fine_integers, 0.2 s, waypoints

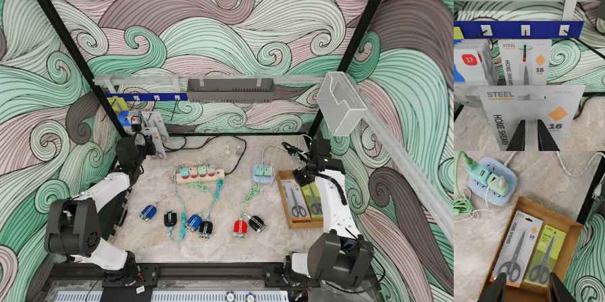R 323 -364 203, 45 -4 -89, 41 -88 24, 46. L 499 293 250, 98 -2 -21, -2 -100 0, 12. Camera -108 -69 883, 64 1 -77, 0 -100 -1
32325,-36401,20316,28356,6987,6594,4551,49891,29256,25032,24306,-256,19678,1244

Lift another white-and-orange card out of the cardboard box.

30926,-39098,18527,30070,4479,4483,4596,50746,29465,26333,23869,-434,20405,656
